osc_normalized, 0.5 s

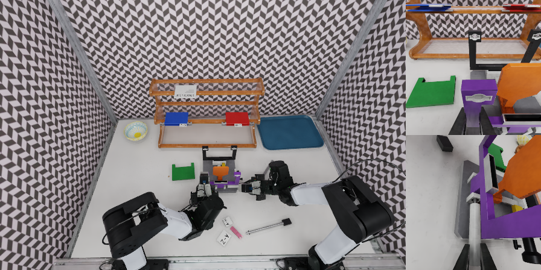R 299 -89 36, 32 77 -55, 87 -2 49, 14. L 295 71 92, 97 -1 -26, -1 -100 0, 16. Camera -104 64 875, 64 1 -77, -1 -100 -2

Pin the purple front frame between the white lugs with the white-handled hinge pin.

[-0.006, 0.030, -0.015, -0.010, 0.000, -0.005, 1.00, 0.000, 0.000, 0.000, 0.000, 0.000, 0.000, 1.00]
